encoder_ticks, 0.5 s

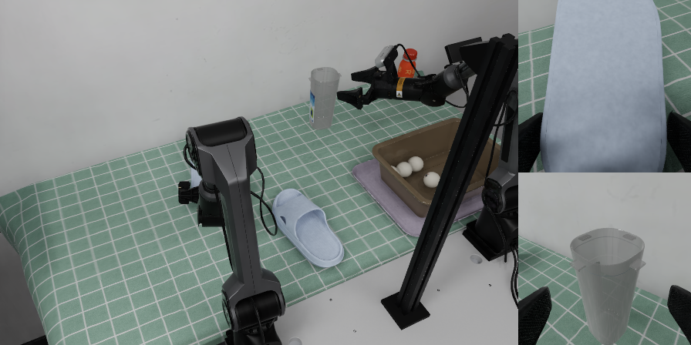R joints -6 110 -53 -56 -51 31, 479 -218 155, 80 54 -25, 56 -83 0, 99. L joints -5 116 -32 18 -49 -1, 410 219 30, 82 -26 -51, -35 -93 -9, 99. Camera -393 477 872, 65 -32 -69, -44 -90 0
1975,3304,1445,1406,1473,2398,99,1994,3363,1679,2249,1490,2041,99

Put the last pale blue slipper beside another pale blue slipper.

1975,3304,1445,1406,1473,2398,100,1992,3362,1669,2253,1503,2030,50
